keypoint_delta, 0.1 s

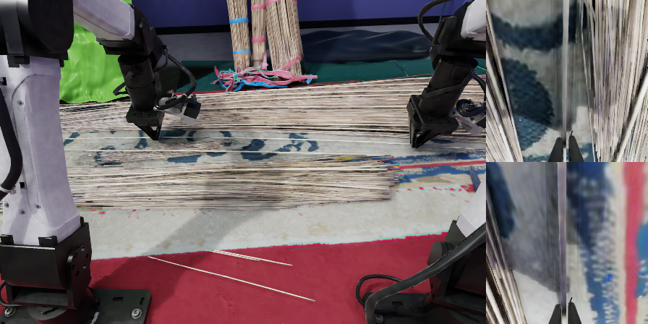R 376 407 524, 1 100 8, -13 8 -99, 4. L -214 409 567, -1 100 8, 0 8 -100, 4. Camera 432, -1 66 75, 100 2 0

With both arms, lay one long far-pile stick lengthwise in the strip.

R501501500499500511497501485 L500498501504501486504499512
